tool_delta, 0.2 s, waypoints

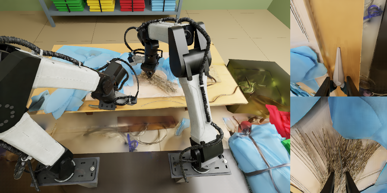R 37 552 539, 1 100 -2, 35 1 94, 18. L -142 565 379, -8 93 35, -7 35 -94, 27. Camera 586, 2 81 59, 100 -2 0

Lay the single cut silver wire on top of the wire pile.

R500500451499500500509 L499501453499501500508
